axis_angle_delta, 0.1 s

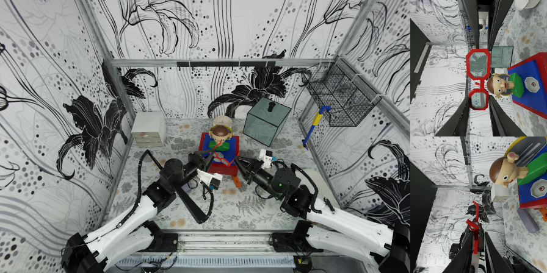R 231 -42 306, 70 71 -1, 1 -2 -100, 22. L 249 62 317, 67 -74 -5, -4 3 -100, 29. Camera -137 80 901, 63 1 -77, 0 -100 -1

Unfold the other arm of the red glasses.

right position: -1.1 -1.2 0.5; rotation: 0.96 -0.28 -0.07 1.2; gripper: 2.5
left position: 0.0 -0.1 0.3; rotation: -0.29 -0.92 0.27 0.8; gripper: 1.5
